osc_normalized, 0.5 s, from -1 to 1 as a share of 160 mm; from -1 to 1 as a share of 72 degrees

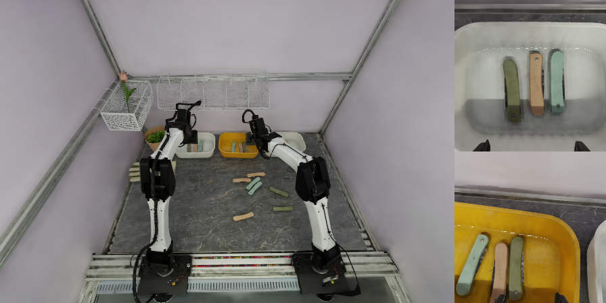R 577 -85 149, 75 5 -66, 7 -100 0, 35. L 564 257 148, 55 0 -84, 0 -100 0, 59. Camera -124 70 875, 64 -1 -77, -2 -100 1

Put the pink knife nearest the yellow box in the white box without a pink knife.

done
